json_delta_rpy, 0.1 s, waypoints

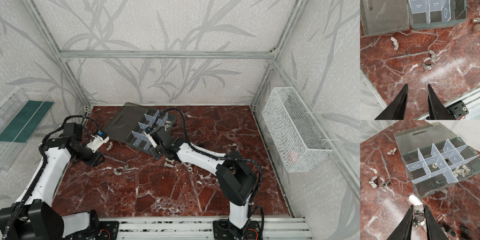R 336 63 127, 49 46 -74, 69 -72 1, 21. L 266 307 151, 31 -19 -93, -50 -86 0, 34. Camera -118 -62 888, 64 0 -77, 0 -100 0

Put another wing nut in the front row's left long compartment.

{"right": {"position": {"x": 34.7, "y": 15.4, "z": 10.9}, "rotation": {"roll": 4.2, "pitch": -3.8, "yaw": 0.9}, "grip": 0.00}, "left": {"position": {"x": 0.0, "y": 0.1, "z": -1.0}, "rotation": {"roll": 0.2, "pitch": 0.2, "yaw": 0.0}}}
